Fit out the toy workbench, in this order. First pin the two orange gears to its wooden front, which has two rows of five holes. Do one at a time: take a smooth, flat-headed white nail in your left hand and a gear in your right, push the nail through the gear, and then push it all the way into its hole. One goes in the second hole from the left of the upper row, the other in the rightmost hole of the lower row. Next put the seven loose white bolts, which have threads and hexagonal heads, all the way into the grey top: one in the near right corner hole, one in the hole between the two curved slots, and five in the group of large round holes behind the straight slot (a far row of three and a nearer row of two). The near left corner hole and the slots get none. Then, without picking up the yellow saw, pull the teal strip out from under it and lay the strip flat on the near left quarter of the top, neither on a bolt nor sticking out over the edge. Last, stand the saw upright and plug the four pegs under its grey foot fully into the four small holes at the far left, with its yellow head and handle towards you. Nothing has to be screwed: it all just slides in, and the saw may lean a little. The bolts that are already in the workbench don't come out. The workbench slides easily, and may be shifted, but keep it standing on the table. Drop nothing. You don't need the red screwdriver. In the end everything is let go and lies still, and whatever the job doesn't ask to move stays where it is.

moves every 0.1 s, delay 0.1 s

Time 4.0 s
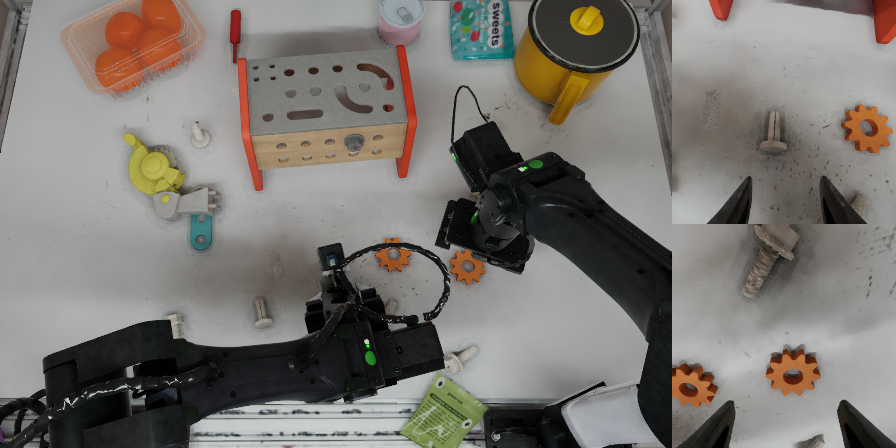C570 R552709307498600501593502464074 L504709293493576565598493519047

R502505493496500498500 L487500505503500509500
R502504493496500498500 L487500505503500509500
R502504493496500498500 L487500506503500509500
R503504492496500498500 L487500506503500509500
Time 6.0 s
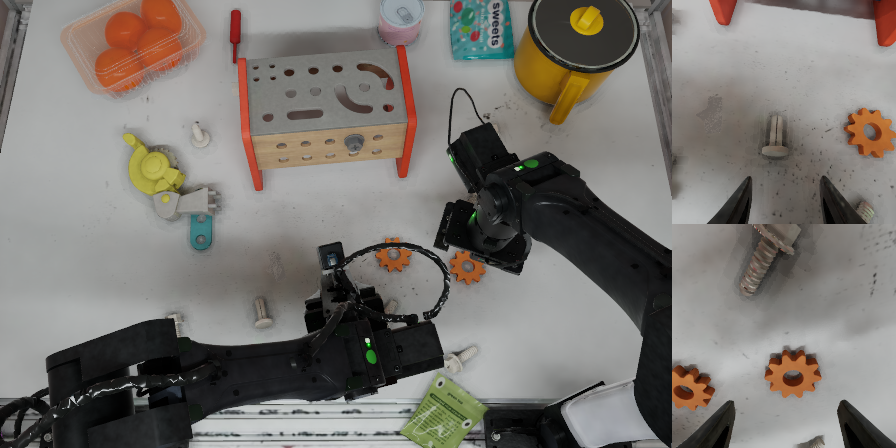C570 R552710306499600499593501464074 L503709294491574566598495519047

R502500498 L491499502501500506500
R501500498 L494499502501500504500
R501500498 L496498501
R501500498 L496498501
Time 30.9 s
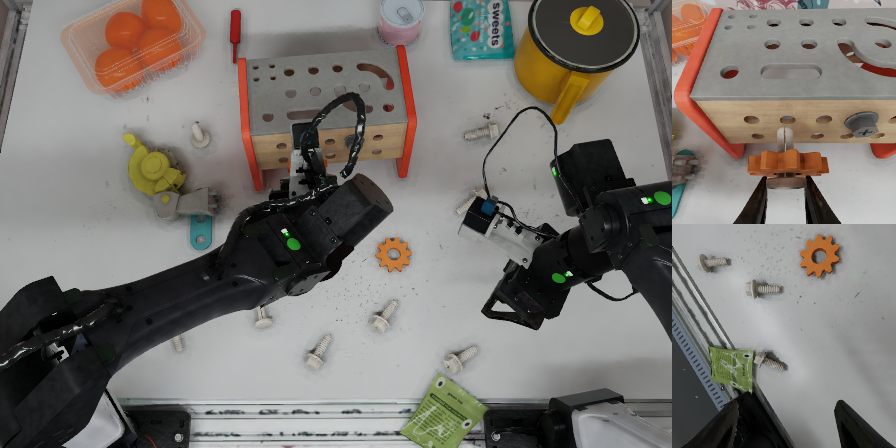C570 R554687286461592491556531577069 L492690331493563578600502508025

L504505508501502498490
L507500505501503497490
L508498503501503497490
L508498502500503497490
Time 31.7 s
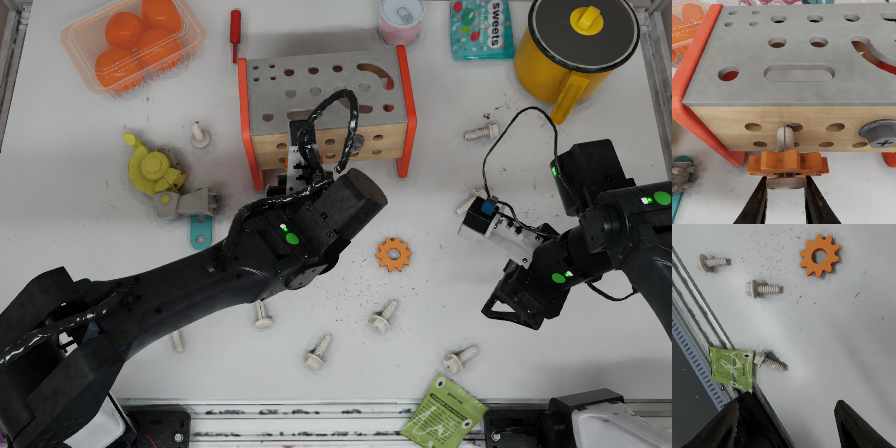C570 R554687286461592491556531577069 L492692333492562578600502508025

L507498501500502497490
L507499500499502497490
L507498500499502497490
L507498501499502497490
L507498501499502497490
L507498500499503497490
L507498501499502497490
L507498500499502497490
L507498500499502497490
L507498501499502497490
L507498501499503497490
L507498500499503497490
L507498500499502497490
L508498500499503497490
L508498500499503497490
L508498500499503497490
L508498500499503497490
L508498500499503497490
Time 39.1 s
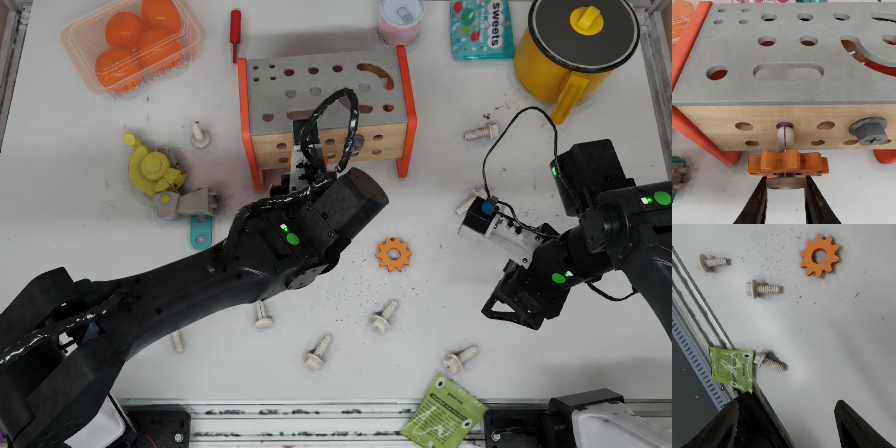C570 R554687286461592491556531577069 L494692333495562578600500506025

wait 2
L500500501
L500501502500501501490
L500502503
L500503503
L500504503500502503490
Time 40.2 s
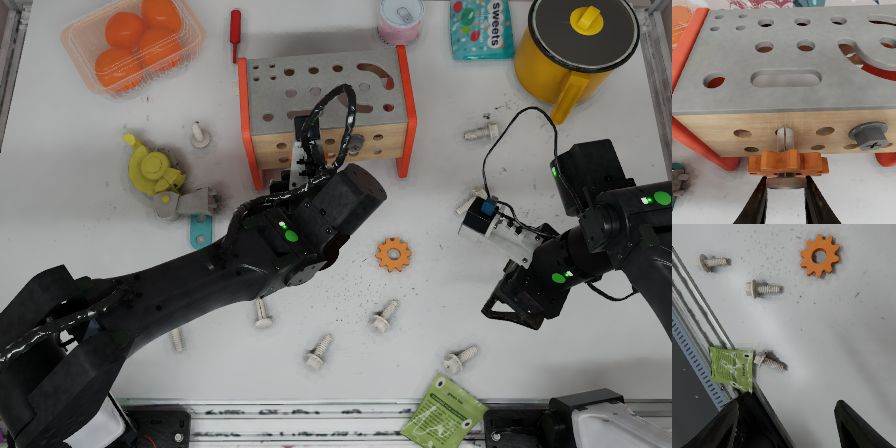C570 R554687286461592491556531577069 L494692334496562578600501505025

L500508502499503504490
L500508503499500501490
L500508503500496496490
L500507504500499499490
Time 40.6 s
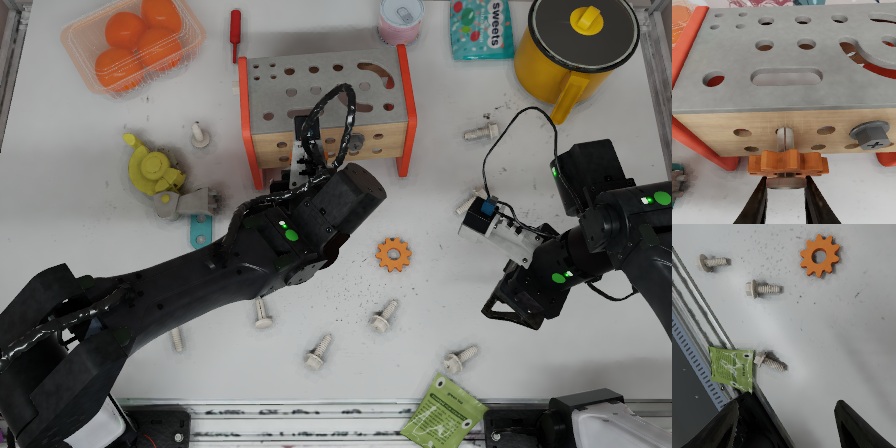C570 R554687286461592491556531577069 L494692335495562578600501505025

L500505505499502503490
L499504505500500500490
L500504506500496495490
L500503506500499499490
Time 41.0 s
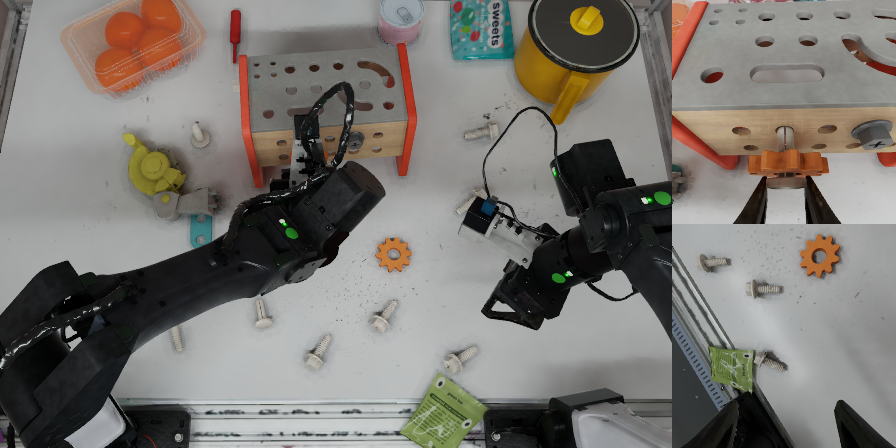C570 R554687286461592491556531577069 L493693336496562578600500505025

L500503507499502504490
L499503508499500500490
L500503508499496495490
L500502507499498498490
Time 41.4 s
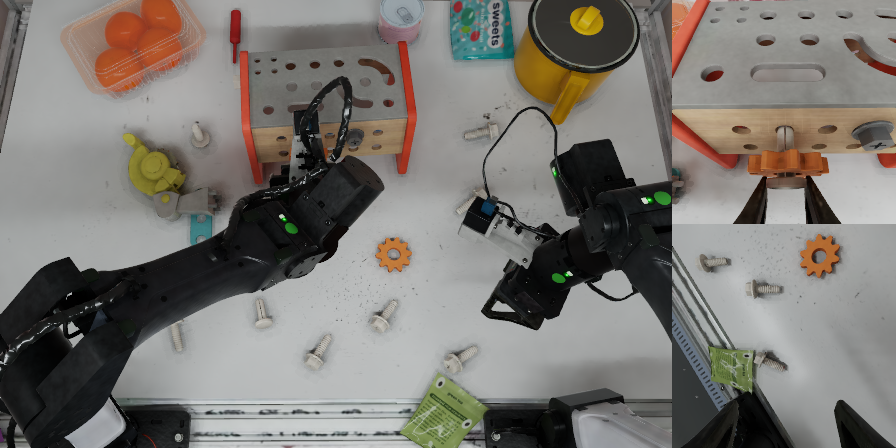C570 R554687286461592491556531577069 L493693337496563578600500505025

L500503507498502503490
L499503507498500501490
L499503506498498498490
L500503505498498499490
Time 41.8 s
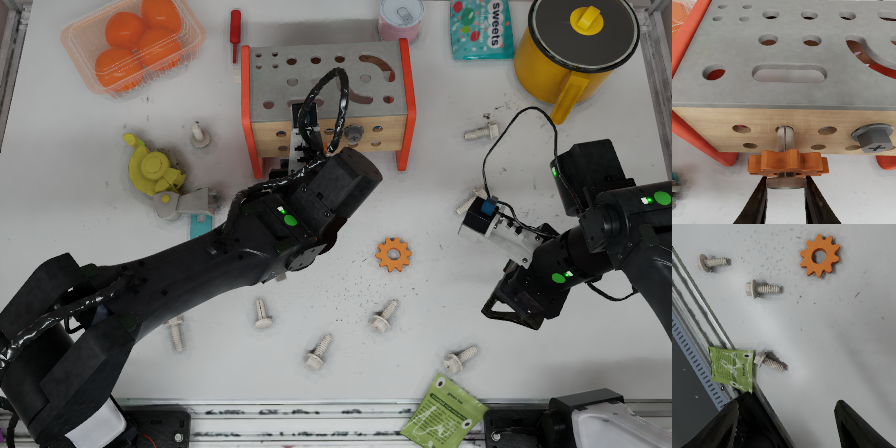C570 R554687286461592491556531577069 L493692339496564577600499506025

L500504504497500500490
L499504503
L499504502
L499505501
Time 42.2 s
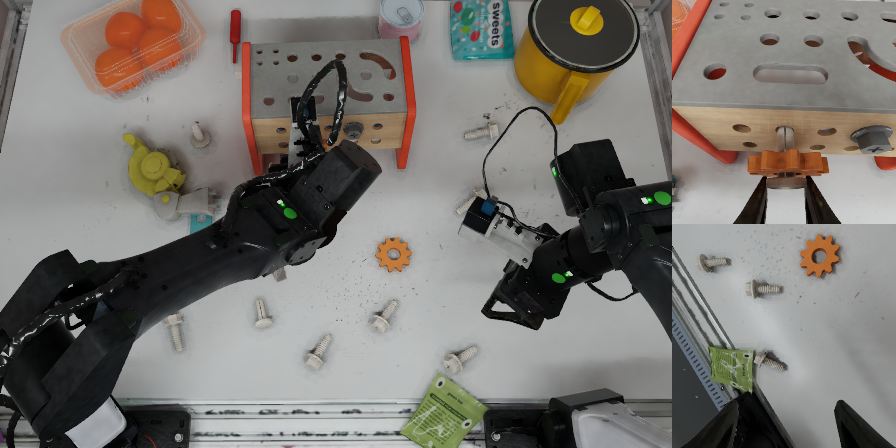C570 R554687286461592491556531577069 L493692340497565576600498506025

L499504501
L499504501
L499505501
L499505501
L499504501
L499504501
L499505501
L499504501
L499505501
L499505501
L499503499500501502490
L499502497501502502490
L499500495502504502490
L498498493504505501490
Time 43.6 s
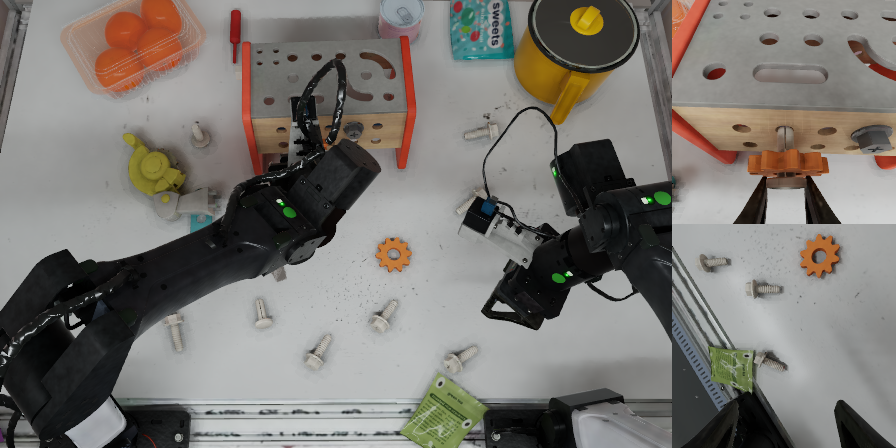C570 R554687286461592491556531577069 L493693340497565576600499505025

L499495492503504501490
L500490491502503500490
L501488491
L500487490
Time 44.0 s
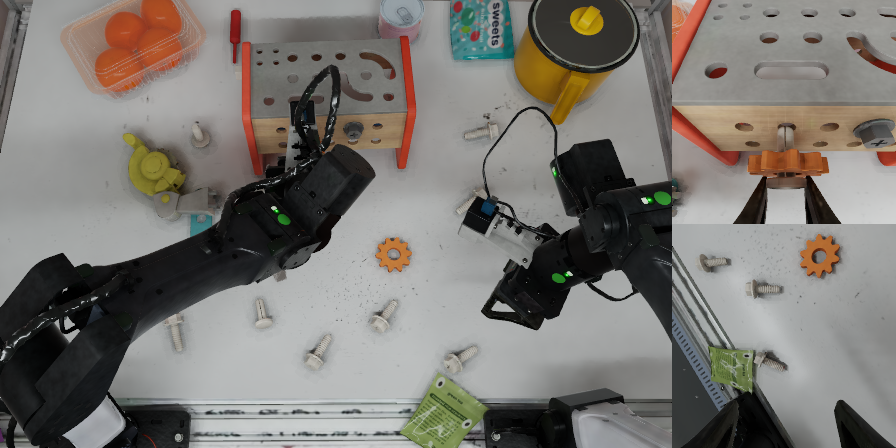C570 R554687286461592491556531577069 L493692339498563578600500503025

L500487488
L499488488
L499488488
L498488488
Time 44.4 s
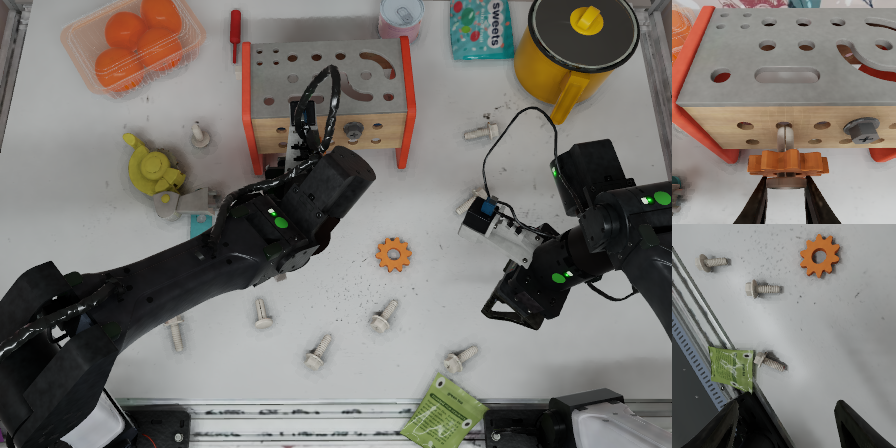C570 R554687286461592491556531577069 L493690338499563578600499501025

L499487488
L499485489
L498488493
L498491497
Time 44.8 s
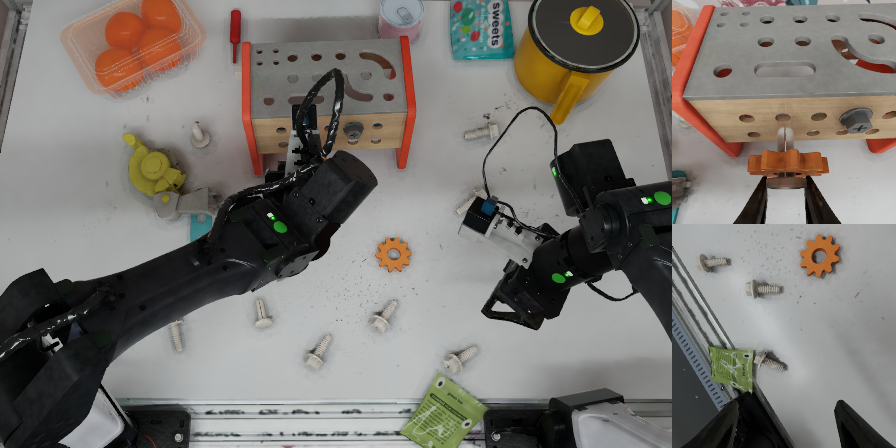C570 R554687286461592491556531577069 L493689335500564577600501500025

L498494499502498499490
L498496501502498499490
L498497502502498499490
L499498502
L499498502
L498499501
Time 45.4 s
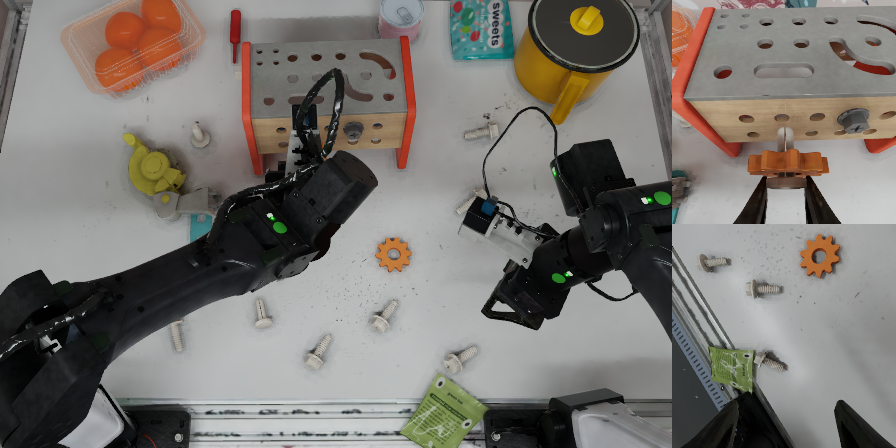C570 R554687286461592491556531577069 L494688336500563577600500500025

L498499501
L498500501
L497500500
L497500500
L497500500
L497500500
L497500500
L497500500
L497500500
L497500500
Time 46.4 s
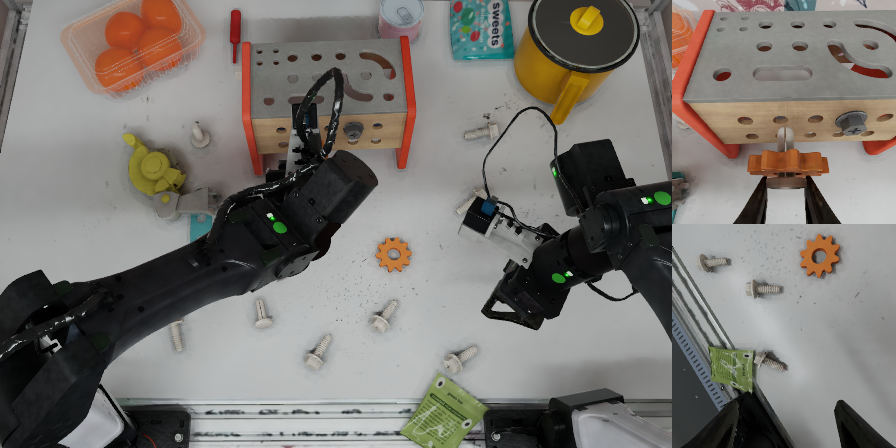C570 R554687286461592491556531577069 L494688336501563578600499500025

L498501500
L498501500
hold
L499501499
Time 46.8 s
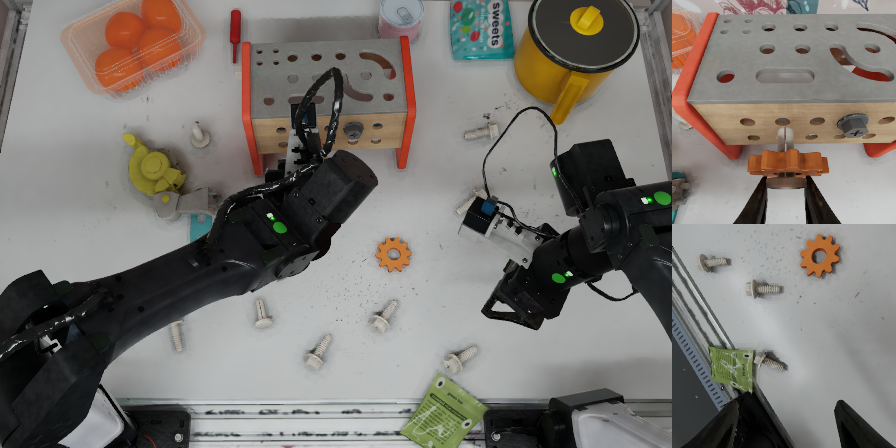C570 R554687286461592491556531577069 L493687336500562578600499501025

L499502499
L499505503
L499509507
L498512509
L499515509
L501514505
L502512501498502502490
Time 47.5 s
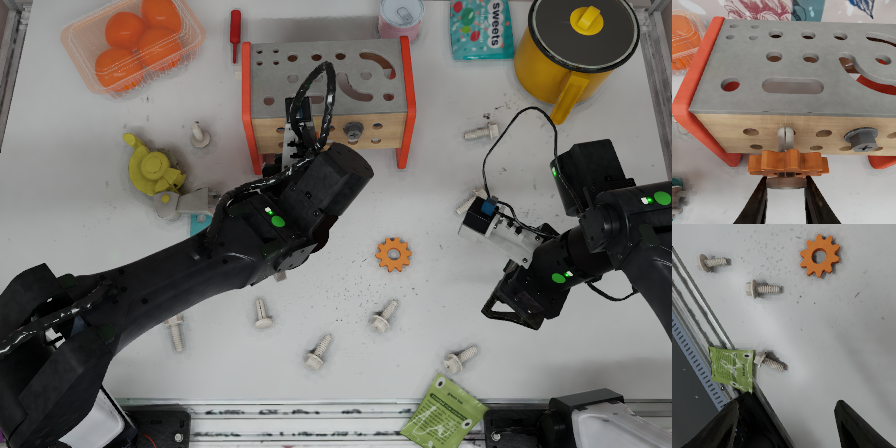C570 R554687286461592491556531577069 L492689340498561579600497504025

L503510499498502502490
L503510498498502502490
L502510498498502502490
L502510498498502502490
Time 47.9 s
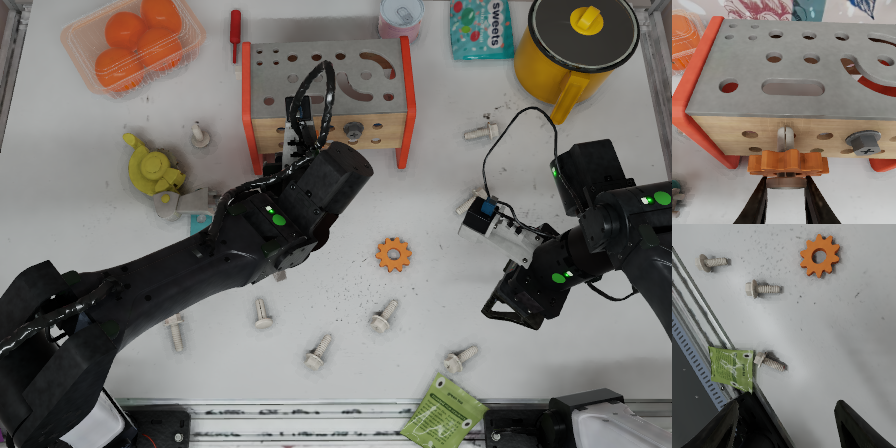C570 R554687286461592491556531577069 L492689340499561579600497504025

L502510498498502502490
L502510497498503503490
L502510497498502503490
L502510497497502503490
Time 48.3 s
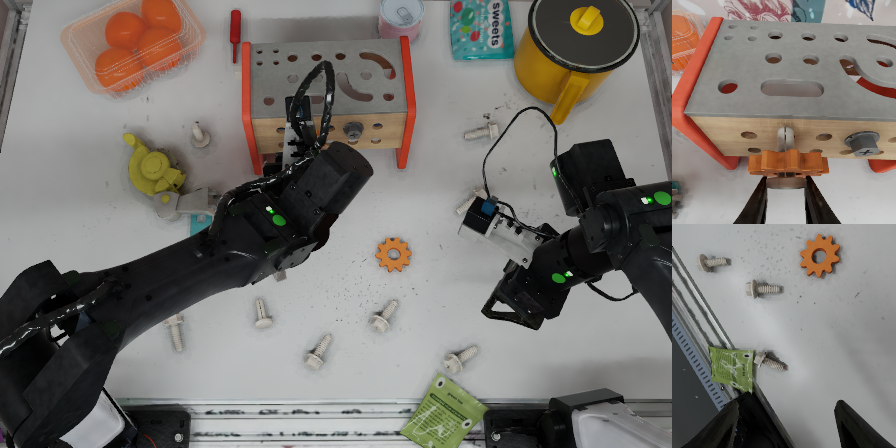C570 R554687286461592491556531577069 L493689340499561580600497504025

L502509498498502503490
L502509498498502503490
L502509497498502503490
L502509497498502503490
L502509498498502503490
L502509498498502503490
L502509497498502503490
L502509498498502503490
L502509497498502503490
L502509498498502503490
L502509498498502503490
L502509497498502503490
L502508497498502503490
L502508498498502502490
L502508498498502502490
L502509497498502503490
L502508497498502503490
L502508498498502502490
L502504494498502503490
L502500490498503503490
L502502491497503503490
L501503493498502503490
L501505497498502502490
L501507500498502502490
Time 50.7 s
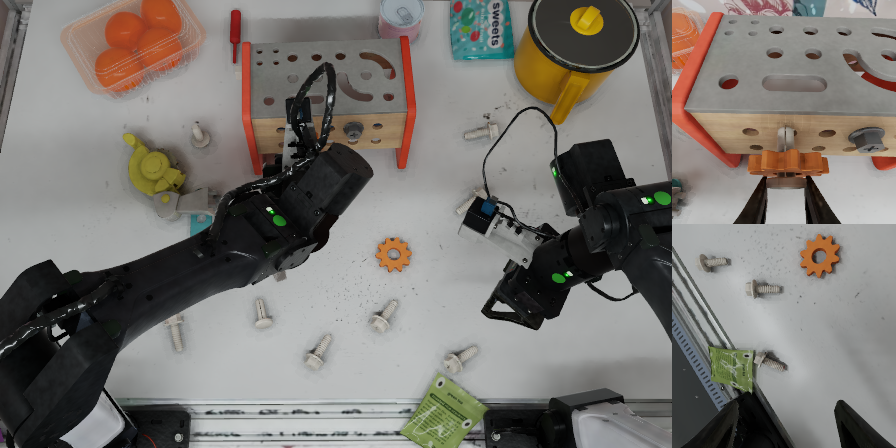C570 R554687286461592491556531577069 L492689339498561579600498504025

L502507500498502502490
L503507499499503502490
L503507499499503502490
L503507498498502502490
L502508498498502502490
L502508498498502502490
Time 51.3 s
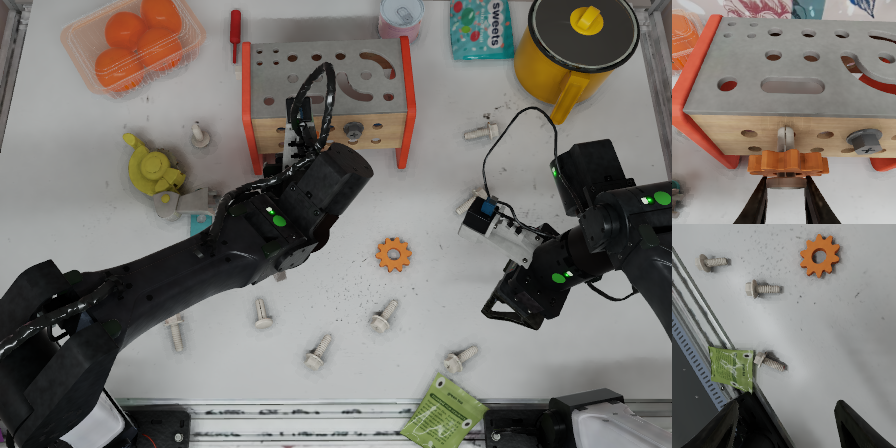C570 R554687286461592491556531577069 L492689340499561579600498504025

L502508498498502502490
L502508498498502502490
L502508498498502502490
L502508498498502502490
L502508498498502502490
L502506498498502502490
L502504498
L502502498
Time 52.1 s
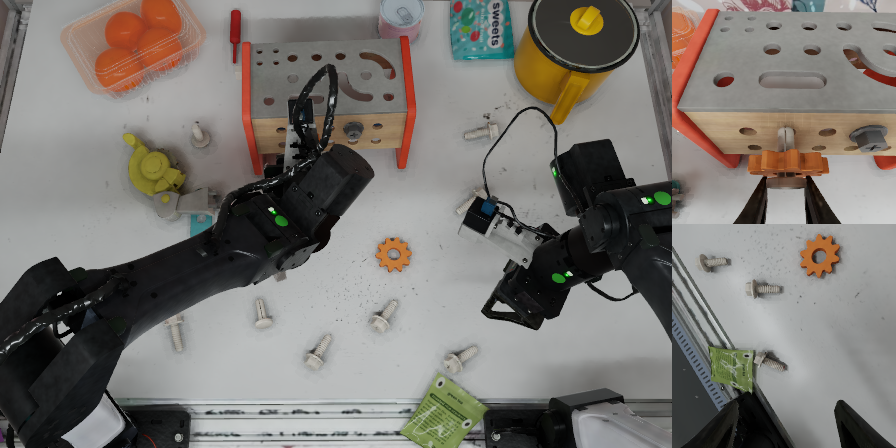C570 R554687286461592491556531577069 L492691340498561579600499503025

L502501498
L502501498
L502501498
L502501498
L502502498
L501501498
L501501498
L501501499
L501501499
L501501499
L502497494
L502493491
L501495492
L501495495
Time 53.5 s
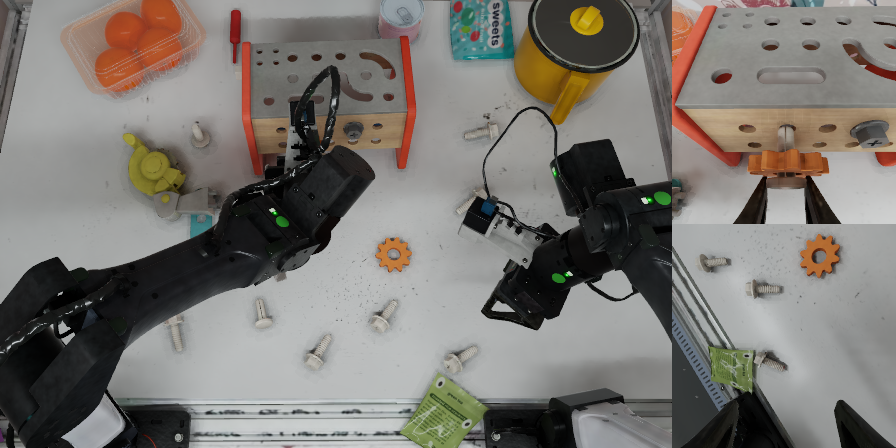C570 R554687286461592491556531577069 L493691338498563578600501502025

L500496501
L499499504
L500499504
L501498503
L500499502
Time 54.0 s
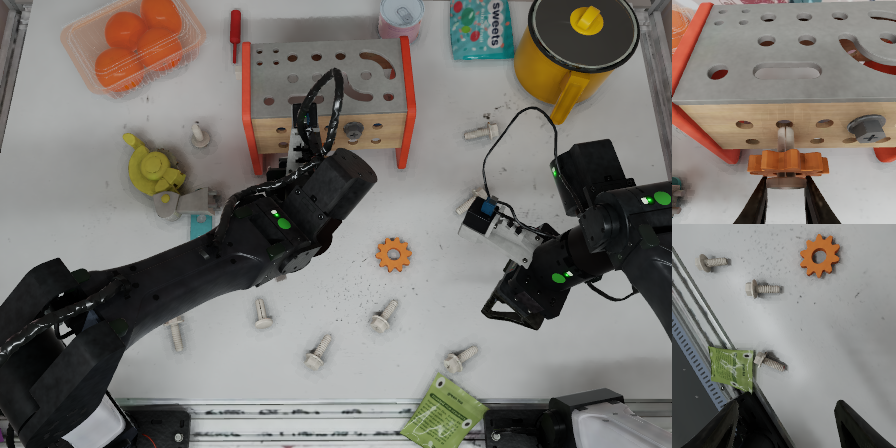C570 R554687286461592491556531577069 L493691338498562578600501501025

L500499502
L500499502
L500499502
L500499502
L500499502
L500499502
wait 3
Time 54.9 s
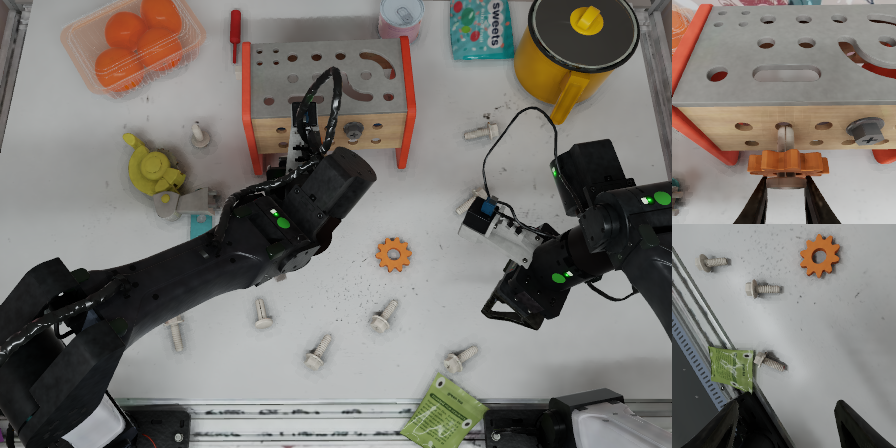C570 R554687286461592491556531577069 L493691339499562578600500501025

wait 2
L500502502500499498490
L500503503500497496490
L500504504500497497490
L500503503500498497490
L500502503500500500490
L501500503500502502490
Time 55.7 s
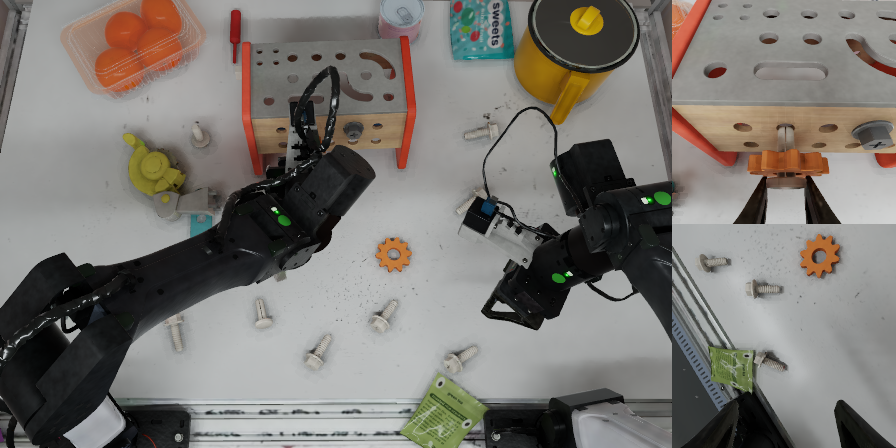C570 R554687286461592491556531577069 L493693340499563578600498503025

L501501502501499498490
L501502502501496494490
L501501503501499498490
L500502503500503503490
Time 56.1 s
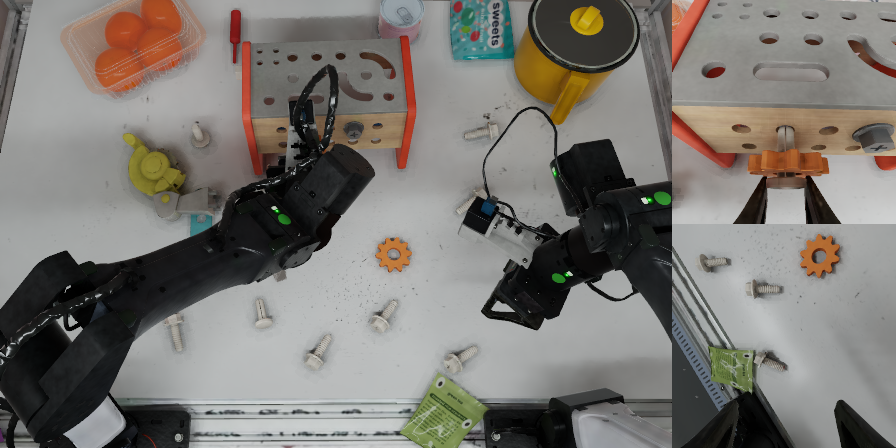C570 R554687286461592491556531577069 L493693341499562578600496504025

L500502502500501501490
L500502502500497496490
L500501502500500500490
L499501503500504505490
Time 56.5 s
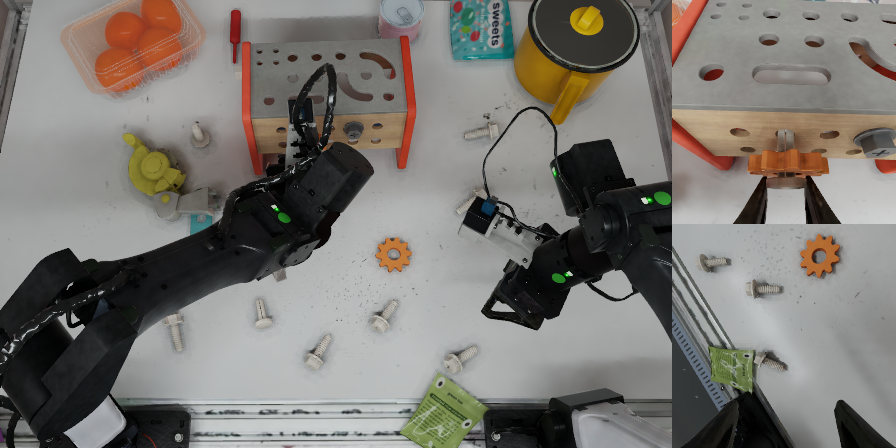C570 R554687286461592491556531577069 L493694341499562578600496504025

L499500504500501502490
L500500504500498497490
L500500504499501500490
L501499505499504506490
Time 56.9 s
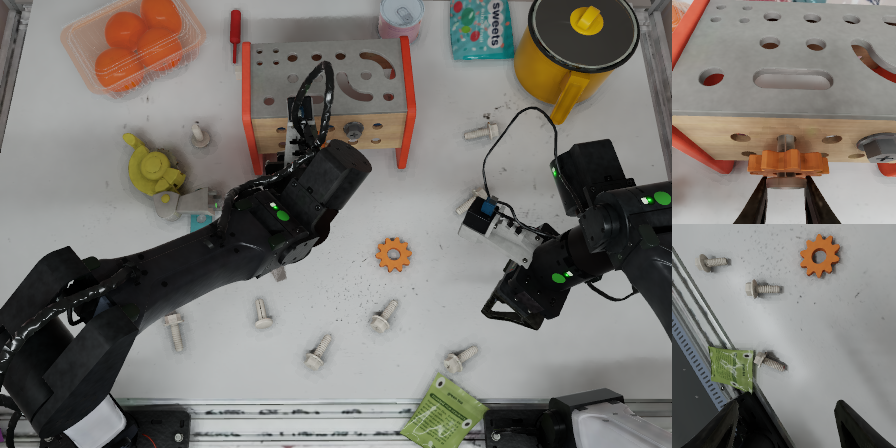C570 R554687286461592491556531577069 L493694342499562578600496504025

L501499504499505506490
L501499503499504505490
L501499501499503504490
L501499500499502502490
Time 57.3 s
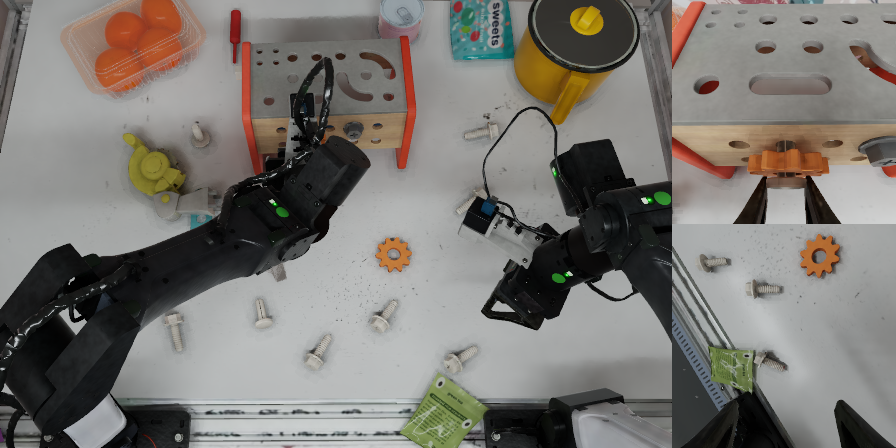C570 R554687286461592491556531577069 L493694343499562578600500501025

hold
hold
L500499501498503503490
L499499502497504505490
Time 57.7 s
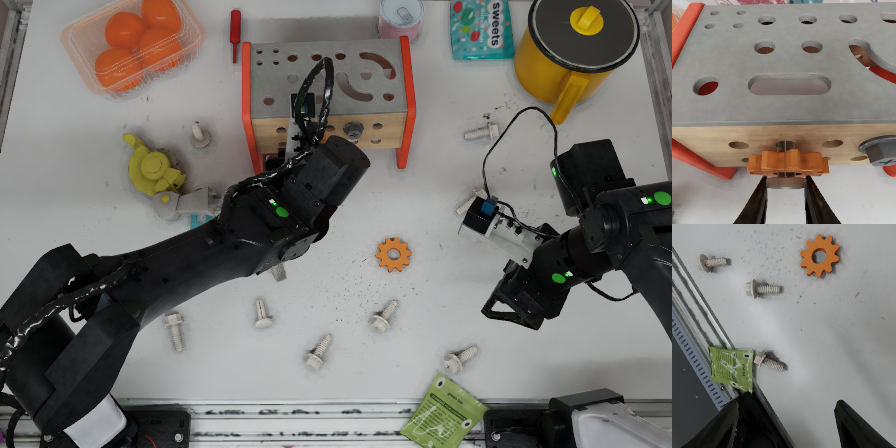C570 R554687286461592491556531577069 L493694343499562578600501500025

L500499503497501501490
L502499503497496496490
L501499503497499499490
L499499503497503504490
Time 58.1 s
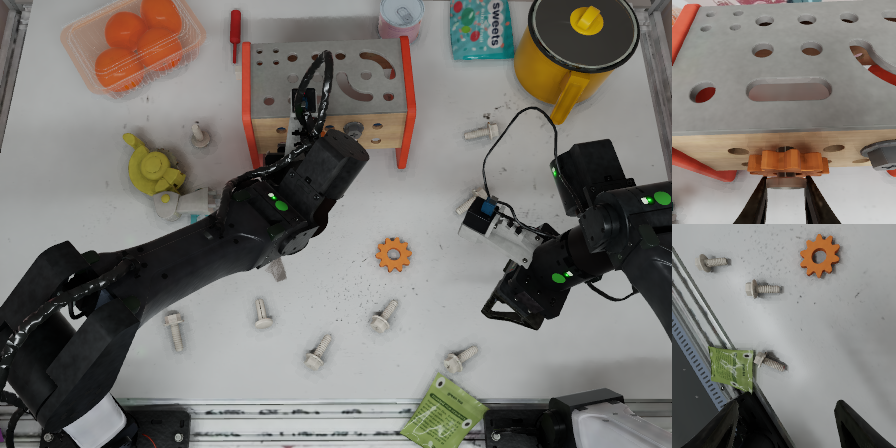C570 R554687286461592491556531577069 L493694345499564577600501500025

L500499503497501501490
L502499503498497497490
L502499504498498498490
L500499504498500500490
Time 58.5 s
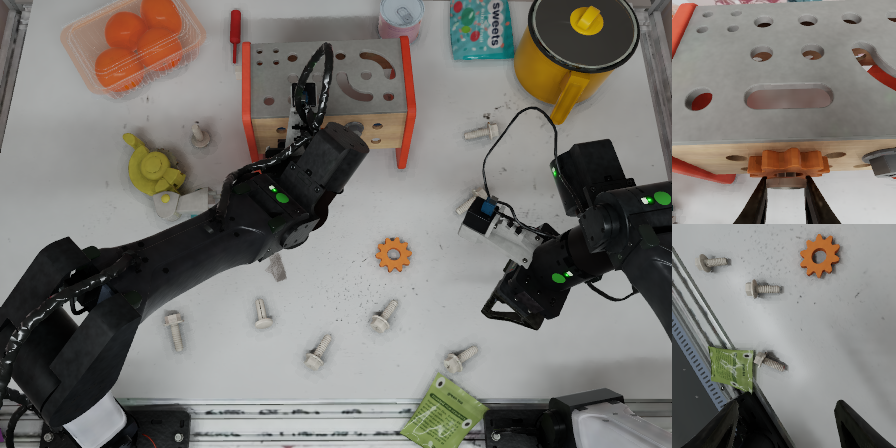C570 R554687286461592491556531577069 L493694346499565576600501500025

L500499503
L500499502
L500500502
L500499502
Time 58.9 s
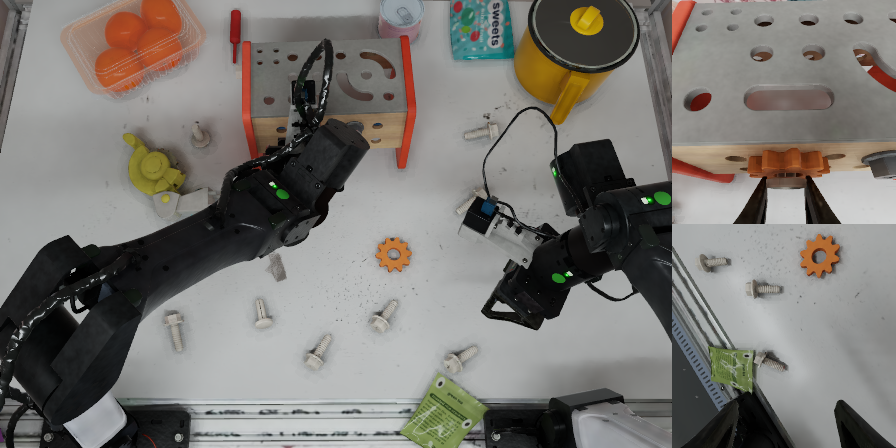C570 R554687286461592491556531577069 L493694346499566575600501500025

L500499502
L500499502
hold
L500499502
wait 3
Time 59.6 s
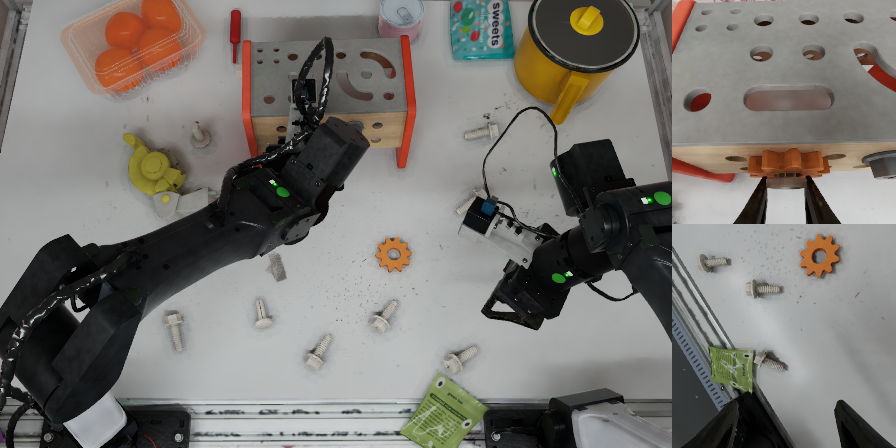C570 R554687286461592491556531577069 L493694346499567575600501500025

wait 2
L500500501500500500514
L500500500500500500514
L500500500500500500513
hold
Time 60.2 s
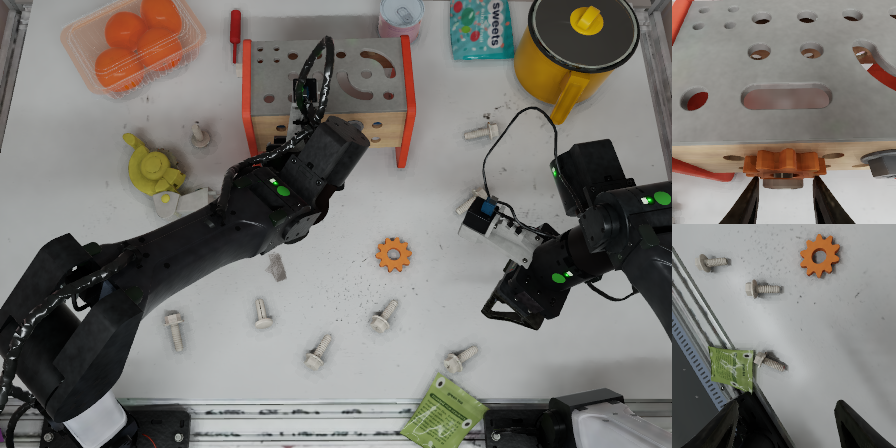C570 R554687286461592491556531577069 L493694346500567574600502499038

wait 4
L500494490
L500489480
L498487456496492498507
L494483434491485495507
R486505511498500493500 L487488417489478494505
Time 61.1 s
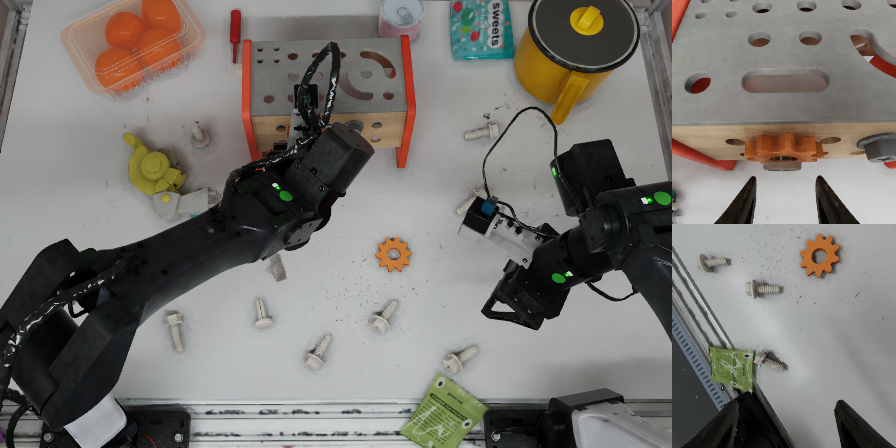C570 R554687286461592491556531577069 L494693338498570571600501502045

R472510521497500486500 L478495413488473496500
R456518537498504480500 L471502417491471499500
R451523550502510477500 L468506421494472501500
R451529555507518476500 L466506429499476503500
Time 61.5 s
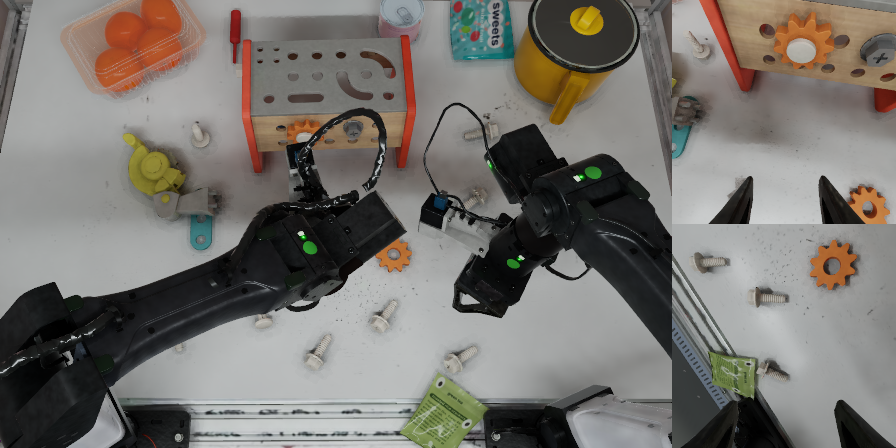C570 R541692292476596482556528578069 L493694313488579561598498522046

R451533557511522477500 L465505434503480504500
R462536548513524480500 L464507441505485505500
R472537541514523484500 L465507447507490505500
R488532529512518490500 L468506455508494504500
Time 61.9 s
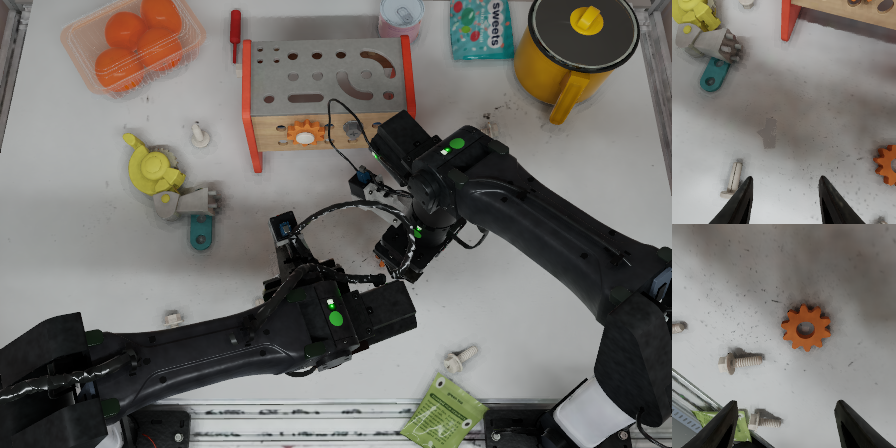C570 R527704304496599490571510569069 L488698294479578559594500534046

R495527522509513494500 L470505460508498503500
R499516516507508497500 L474505467507502502500
R501512510504505498500 L476505472506506502500
R502510506503503498500 L478507480505506502500
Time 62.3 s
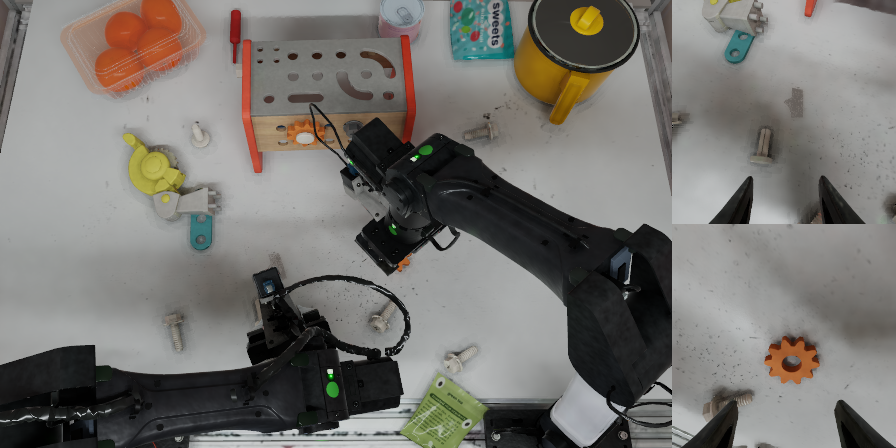C570 R525708308498600496578504563069 L482703281480576562595500531046

R502509504502502497500 L482509485504506501500
R503508503501501497500 L486511494504504500500
R503507503501501497500 L488511499504502500500
R503507503 L490510504504501500500
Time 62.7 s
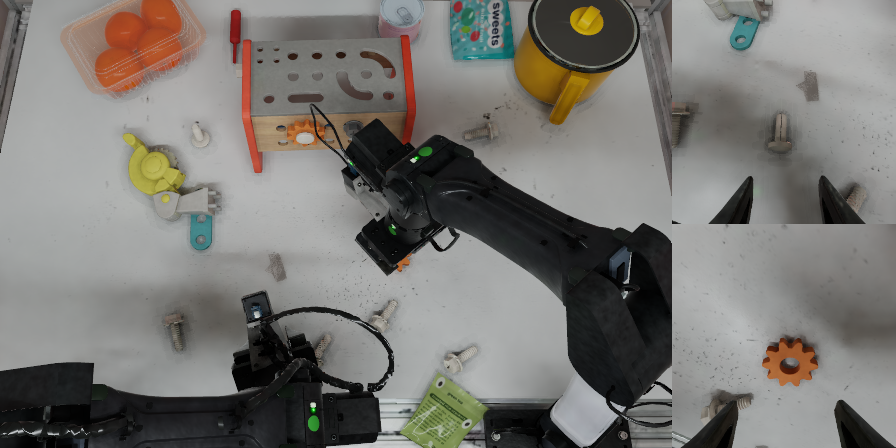C570 R525708308498600497578504562069 L479708278483576563596500526046

R503507503 L491509506504501501500
R502507503 L491505505504501502500
R502507503 L490502505503501503500
R502507503 L489500503503501505500
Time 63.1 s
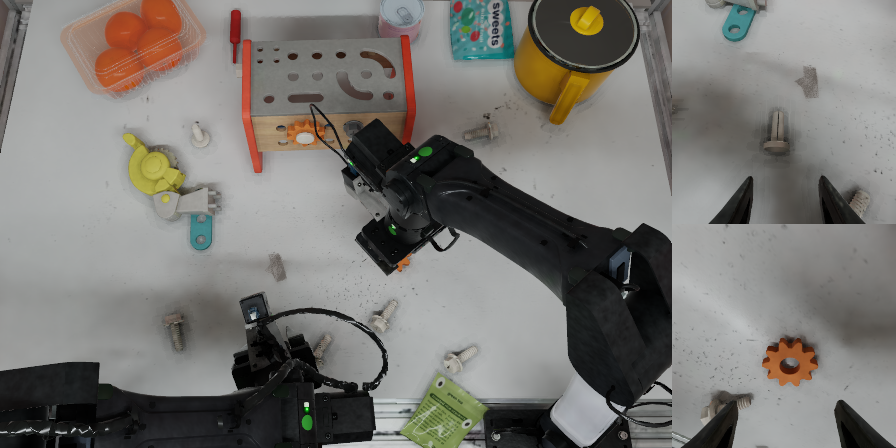C570 R525708309498600497579504562069 L480710278486576564596496527046

R502507503 L487499503503501506500
R502507503 L486499502503501506500
R502506503 L486499502503501506500
R502504502 L486499502503502506500
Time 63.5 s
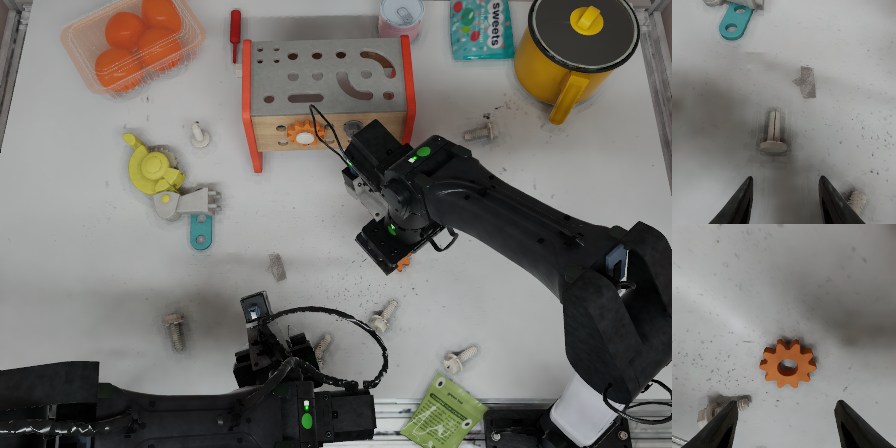C570 R526710309500600497579502561069 L480710278486576564596495527046

R501502501 L486499502503501506500
L486499502503501507500
L486498502503501506500
L486498502503501506500
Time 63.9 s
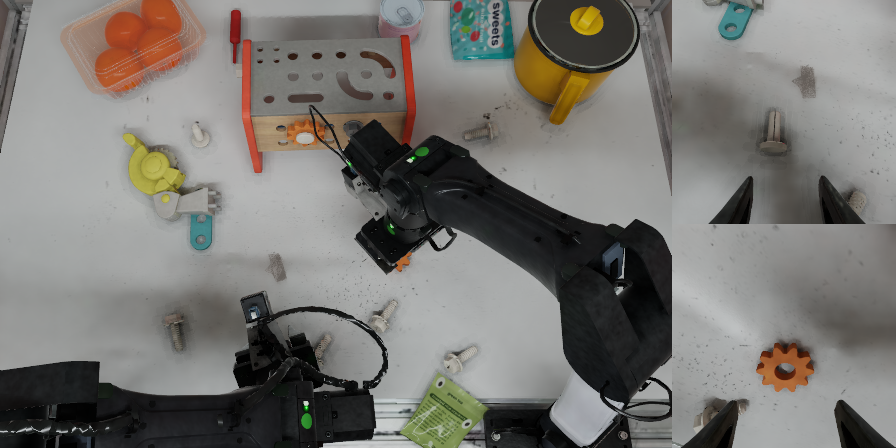C570 R526710310500600498579501561069 L480710278486576564596495527046

L486498502503501506500
L486498502503501506500
L486498502503501506500
L488498501503501506500
L491498501502501505500
L494498500501501503500
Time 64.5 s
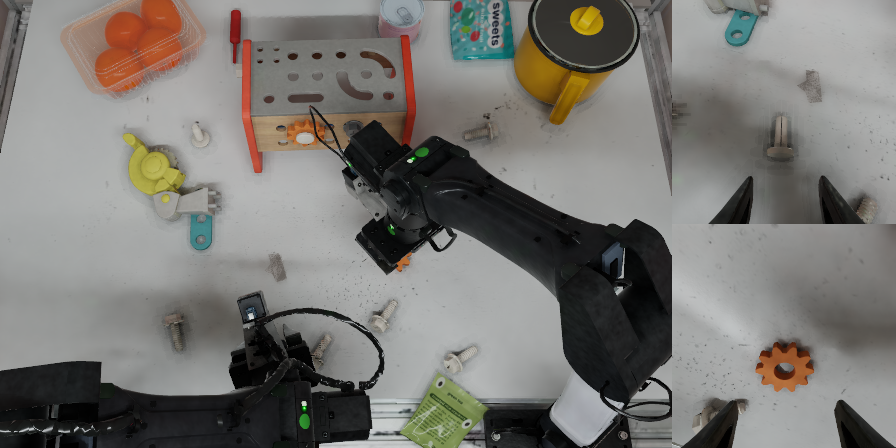C570 R526710309500600498579501561069 L478710279484574566597498526046

L495499499
L495499499
L496499499
L497498499
